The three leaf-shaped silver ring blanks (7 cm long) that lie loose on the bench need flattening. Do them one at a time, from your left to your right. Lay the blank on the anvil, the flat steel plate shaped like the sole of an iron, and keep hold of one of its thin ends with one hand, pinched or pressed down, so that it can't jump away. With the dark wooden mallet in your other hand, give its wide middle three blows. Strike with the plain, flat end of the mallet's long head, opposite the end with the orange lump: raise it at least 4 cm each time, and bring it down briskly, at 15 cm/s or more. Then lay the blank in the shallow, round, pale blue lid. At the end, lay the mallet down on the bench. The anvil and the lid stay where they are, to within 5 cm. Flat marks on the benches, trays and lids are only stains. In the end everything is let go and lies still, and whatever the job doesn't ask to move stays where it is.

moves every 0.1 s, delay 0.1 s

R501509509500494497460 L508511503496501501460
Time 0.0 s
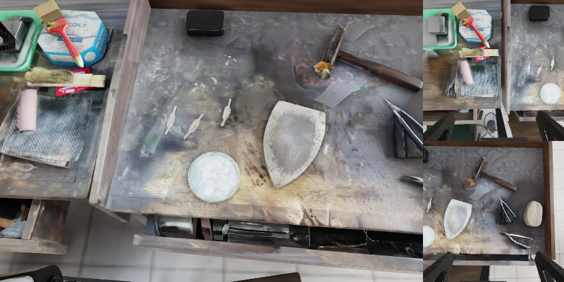C565 R572561301504588548600500492095 L425561315506589546600499490095

R502519518501488495460 L516521506492502501460
R503527525501483493462 L522531509489502502460
R503529530502481492482 L522535512488501502461
R502526534504479492491 L520534513489500502470
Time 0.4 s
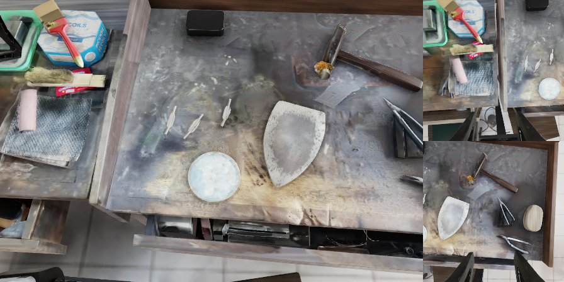C565 R573568305504589546600495501043 L431567315507592538599499485037

R501524535505478492500 L519531514490499503489
R501524535506477492500 L520531514490499503500
R500524535506476491500 L521532514490499503500
R500525534505476492500 L521533513489499503500
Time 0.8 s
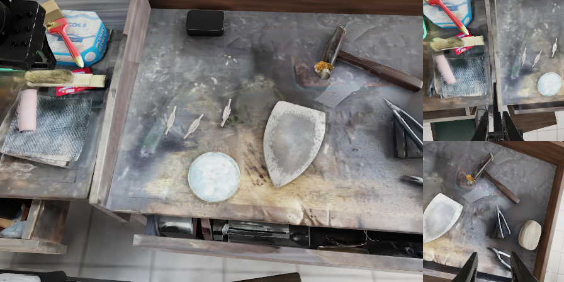C565 R575577313502588547597488519039 L438578319505597525598499482017

R500524534505476492500 L521534513489499503500
R500525534505476492500 L521534512489499503500
R499526533505476492500 L521532512490500503500
R498526533505476492500 L522530512490500502500
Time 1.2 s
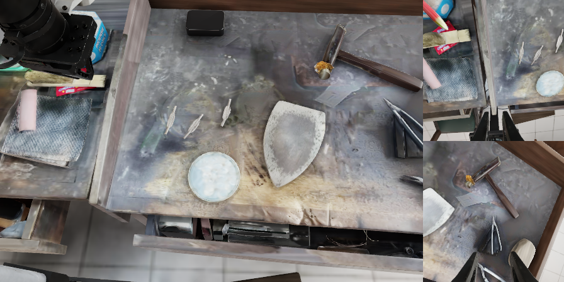C565 R576586323499587549590479539039 L446589322503599511598500480017

R498526533505476492500 L523529513490500502500
R498527532505476492500 L523528514490500502500
R499527531504477493500 L524529513490500502500
R498528530504477493500 L524529510489501502500
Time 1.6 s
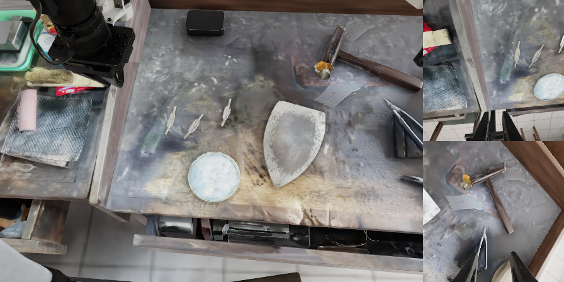C565 R578595332496586550578471556039 L454600326500600499597500477017

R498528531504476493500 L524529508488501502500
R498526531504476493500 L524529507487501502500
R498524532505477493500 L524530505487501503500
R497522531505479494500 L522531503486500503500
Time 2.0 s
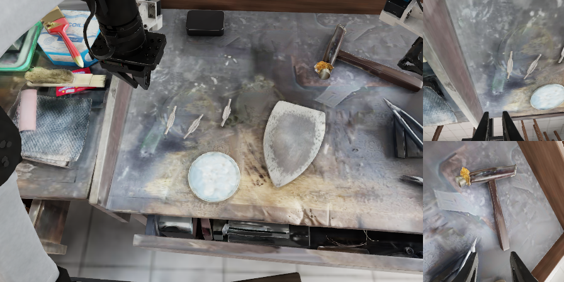C565 R579607340492587548563467570039 L462610331497599490597501474017

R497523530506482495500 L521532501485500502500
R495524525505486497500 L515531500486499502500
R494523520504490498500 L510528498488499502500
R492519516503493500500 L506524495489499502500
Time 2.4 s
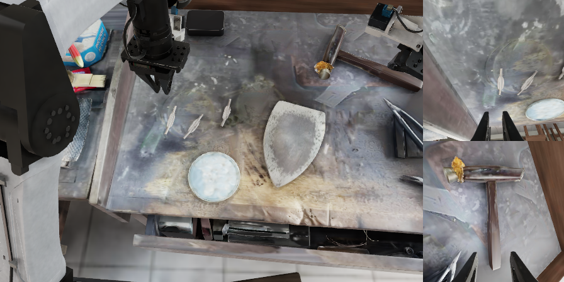C565 R580615346491587549551462577039 L468620335494598482596500472017

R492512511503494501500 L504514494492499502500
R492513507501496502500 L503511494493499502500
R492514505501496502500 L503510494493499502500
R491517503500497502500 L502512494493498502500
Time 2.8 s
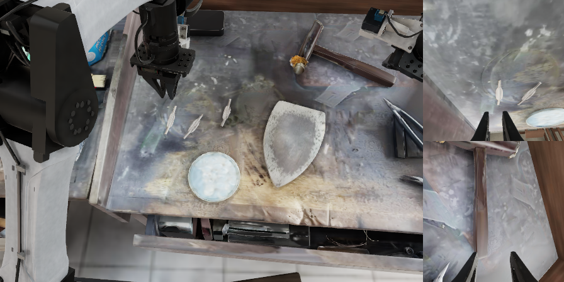C565 R580619350491585551547458578039 L469626336493597476596500472017

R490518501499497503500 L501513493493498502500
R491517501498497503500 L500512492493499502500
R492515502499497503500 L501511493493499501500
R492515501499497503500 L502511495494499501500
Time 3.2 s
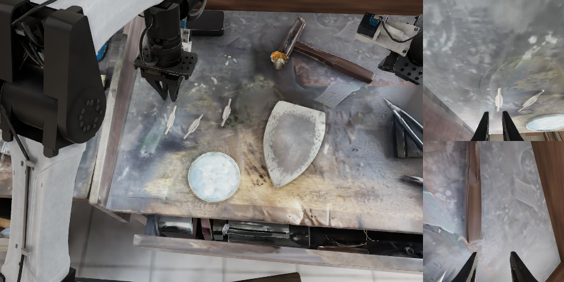C565 R580622351491585552547458578039 L470630337492596474596501472017

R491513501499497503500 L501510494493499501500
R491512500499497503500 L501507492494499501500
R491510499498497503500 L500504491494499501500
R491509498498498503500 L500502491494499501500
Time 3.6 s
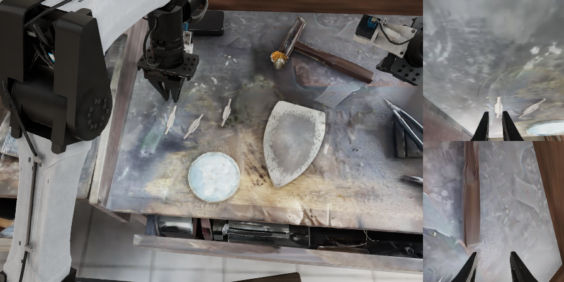C565 R580624352491585552547457577039 L470632337492596473596501472017

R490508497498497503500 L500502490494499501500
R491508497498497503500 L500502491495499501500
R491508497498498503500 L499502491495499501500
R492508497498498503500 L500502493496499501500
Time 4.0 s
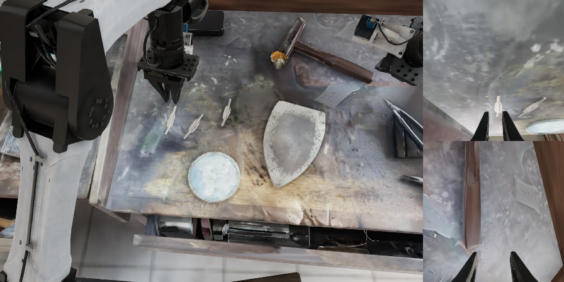C565 R579624353490585552546457578038 L470632337491595471596500473017

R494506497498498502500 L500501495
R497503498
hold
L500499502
